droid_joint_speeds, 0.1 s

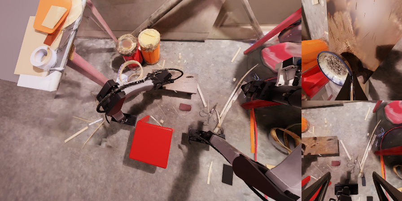R joints -13 77 99 -83 -5 -12, 276 -361 317, 48 -1 -88, -1 -100 1, 93. L joints -40 109 70 -32 -21 38, 351 93 50, 47 8 -88, -85 -24 -47, 5. Camera 67 19 730, 17 14 -98, 21 -97 -11

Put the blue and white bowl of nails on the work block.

[0.00, 0.00, 0.00, 0.00, 0.00, 0.00, 0.00, 0.00, 0.02, -0.01, 0.02, -0.01, -0.02, 1.00]
